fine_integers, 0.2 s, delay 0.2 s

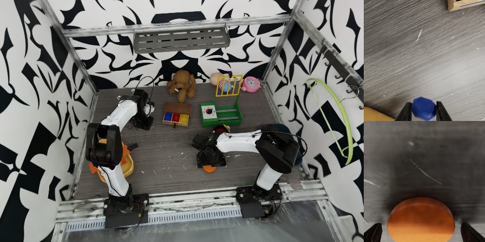R 155 -99 19, -1 0 -100, 1 -100 0, 85. L 353 214 105, 11 -6 -99, -42 -91 1, 25. Camera -181 50 940, 56 -3 -83, -8 -100 -2
15530,-9862,1898,31408,158,-92,8545,35281,21434,10488,30251,-6687,1853,2456

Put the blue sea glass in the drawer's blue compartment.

15555,-9889,1912,31411,164,-91,8560,39607,17518,10433,30162,-6548,2694,2064
